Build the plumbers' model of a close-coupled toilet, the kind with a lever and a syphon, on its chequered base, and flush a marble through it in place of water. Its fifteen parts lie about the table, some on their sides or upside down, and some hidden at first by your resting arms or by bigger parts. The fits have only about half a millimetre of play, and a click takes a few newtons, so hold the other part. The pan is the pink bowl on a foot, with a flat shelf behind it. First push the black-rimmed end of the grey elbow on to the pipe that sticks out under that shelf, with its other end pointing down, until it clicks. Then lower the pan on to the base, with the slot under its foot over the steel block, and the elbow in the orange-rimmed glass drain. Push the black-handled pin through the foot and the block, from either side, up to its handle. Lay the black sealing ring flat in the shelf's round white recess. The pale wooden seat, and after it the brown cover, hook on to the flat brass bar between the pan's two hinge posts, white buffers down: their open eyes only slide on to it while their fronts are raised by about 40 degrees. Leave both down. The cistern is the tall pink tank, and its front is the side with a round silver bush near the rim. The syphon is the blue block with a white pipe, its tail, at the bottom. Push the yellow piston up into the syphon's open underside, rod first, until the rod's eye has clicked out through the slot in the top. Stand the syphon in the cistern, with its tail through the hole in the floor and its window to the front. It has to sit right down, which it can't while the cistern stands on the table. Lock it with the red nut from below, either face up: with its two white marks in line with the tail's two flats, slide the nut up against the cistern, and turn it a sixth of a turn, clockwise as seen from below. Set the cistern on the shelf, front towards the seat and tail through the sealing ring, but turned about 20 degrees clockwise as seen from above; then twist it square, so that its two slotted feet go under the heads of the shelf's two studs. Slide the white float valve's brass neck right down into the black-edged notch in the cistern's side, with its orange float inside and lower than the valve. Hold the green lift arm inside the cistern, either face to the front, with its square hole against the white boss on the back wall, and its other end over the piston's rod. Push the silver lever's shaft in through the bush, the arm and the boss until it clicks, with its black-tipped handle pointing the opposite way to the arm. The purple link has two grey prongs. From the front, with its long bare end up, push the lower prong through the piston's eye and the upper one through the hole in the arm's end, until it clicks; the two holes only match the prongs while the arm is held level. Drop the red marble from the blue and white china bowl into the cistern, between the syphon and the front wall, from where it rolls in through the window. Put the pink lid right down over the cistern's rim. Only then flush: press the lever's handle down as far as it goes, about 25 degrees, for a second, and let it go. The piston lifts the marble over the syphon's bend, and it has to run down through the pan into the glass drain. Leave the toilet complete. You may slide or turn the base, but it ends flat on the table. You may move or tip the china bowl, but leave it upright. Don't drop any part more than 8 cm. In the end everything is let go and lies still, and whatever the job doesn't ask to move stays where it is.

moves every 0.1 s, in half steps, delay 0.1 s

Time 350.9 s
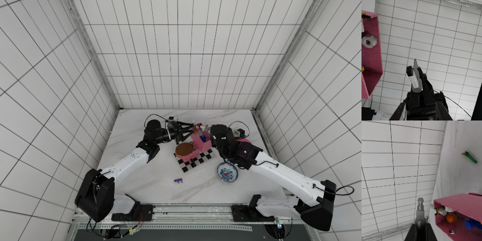C551 R541644362497537593504593463011 L518643359595496531491402515034

R472470520527504505490
R477466519525504505490
R484464516524504507490
R486466512522502506490
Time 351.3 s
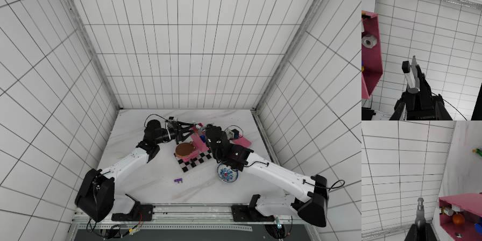C551 R536645364497529596505596471011 L518643359595496531491402515034

R486470512520502505490
R486472512519502504490
R487472511516502505490
R492472509514502504490
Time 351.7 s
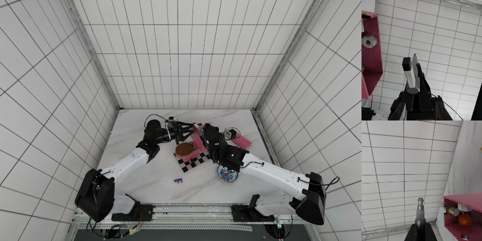C551 R533645365497524597504597476011 L518643359595496531491402515034

R497470505513502505490
R500472504511502504490
R501474503510502503490
R501474503508502502490
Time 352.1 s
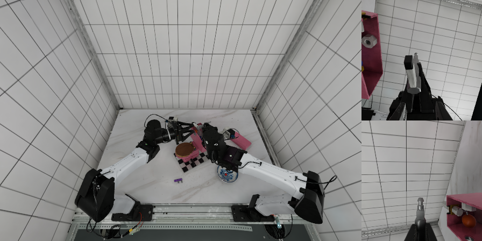C551 R532645366497522598503598478011 L518643359595496531491402515034

R501476503508502502490
R501478503507502504490
R501482503
R502486501
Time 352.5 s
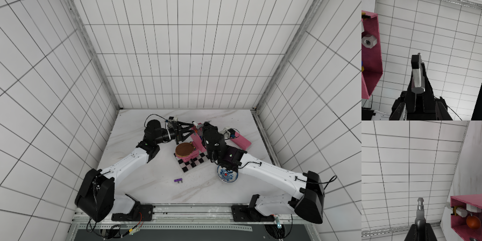C551 R532643366498519598503598481011 L518643359595496531491402515034

R500490500
R500492500
R500494500
R500494500
R500494500
R500494500
R500494500
R500496500
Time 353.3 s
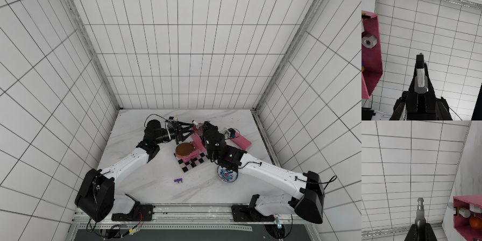C551 R532642366498518598502598482011 L518643359595496531491402515034

hold
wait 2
L513498505
L523496512497500501500
L526494515
